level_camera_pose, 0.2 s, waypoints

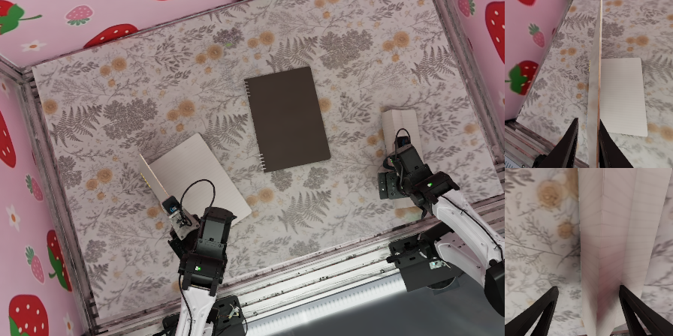R 378 1396 127, -3 98 18, 99 1 13, 83. L -163 1254 12, -46 79 40, 79 15 60, 26. Camera 1422, 0 99 11, 100 0 0
R594849282497598518599501513083 L459813253454579540579515560026

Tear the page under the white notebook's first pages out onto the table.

R595849282497598520599500513095 L463817250464586535580510560026
